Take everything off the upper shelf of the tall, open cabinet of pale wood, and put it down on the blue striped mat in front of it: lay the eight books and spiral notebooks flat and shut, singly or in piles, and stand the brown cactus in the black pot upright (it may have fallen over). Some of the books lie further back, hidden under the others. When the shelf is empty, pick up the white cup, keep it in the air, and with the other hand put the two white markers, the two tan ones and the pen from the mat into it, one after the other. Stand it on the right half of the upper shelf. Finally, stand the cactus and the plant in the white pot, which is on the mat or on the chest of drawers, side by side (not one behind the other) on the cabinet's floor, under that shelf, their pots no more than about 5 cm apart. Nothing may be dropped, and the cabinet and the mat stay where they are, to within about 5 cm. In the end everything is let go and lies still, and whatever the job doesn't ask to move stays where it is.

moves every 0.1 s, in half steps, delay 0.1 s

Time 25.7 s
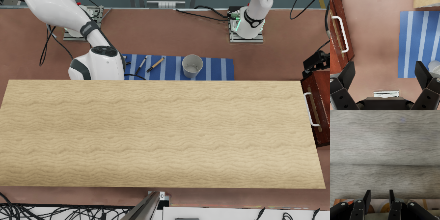C572 R456679272500572431400498499036e387619413 L616643325499600496400500507088e621592445

R466442714472480524500
R464456694473476544505
R468462670469472560505
R472462632467472574510
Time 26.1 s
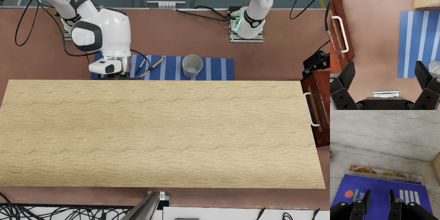C572 R455673298494563422403479491038e383601432 L616643325499600496400500507088e621592445

R481460600465474582505
R487458580465474586510
R495458570465472588505
R499462564465468590511
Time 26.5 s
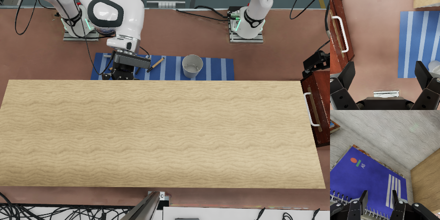C572 R452671314479545413422438487048e383596443 L616643325499600496400500507088e621592445

R501464562465466590507
R501494554465460588521
R503520548465454584516
R502550538469450576529
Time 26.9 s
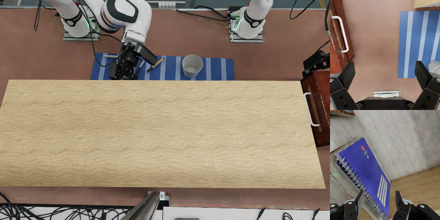C572 R452672322477520405462408490061e385596446 L616643325499600496400500507088e621592445

R504572528473448572521
R508576506481460550515
R512574486488474530506
R518546480494484514500
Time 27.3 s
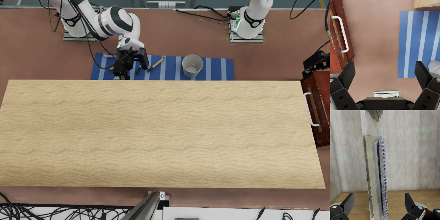C572 R450683326493503400497400498087e387597444 L616643325499600496400500507088e621592445

R524520482496488504500
R526500486496488498500
R526490490496488496500
R524488490498488496500
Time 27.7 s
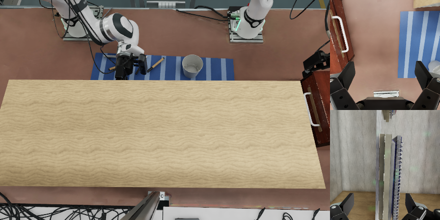C572 R450688325494501400502400499088e389599441 L616643325499600496400500507088e621592445

R522490492498490496500
R516494492500492496500
R512500496502494498500
R508502498
